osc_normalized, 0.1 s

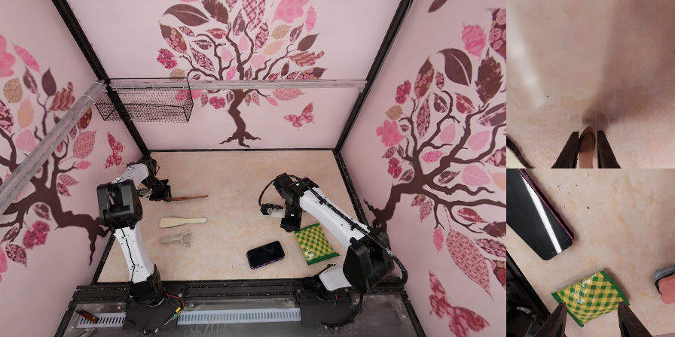R 211 -195 135, 0 0 -100, 96 -27 0, 46. L 410 355 23, 2 -20 -98, 100 -1 3, 15. Camera -127 -41 893, 64 -2 -77, -3 -100 0

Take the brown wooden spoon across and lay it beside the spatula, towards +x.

[0.000, 0.000, 0.000, 0.000, 0.000, 0.000, 0.00, -0.002, -0.001, -0.009, -0.001, 0.004, 0.003, 1.00]
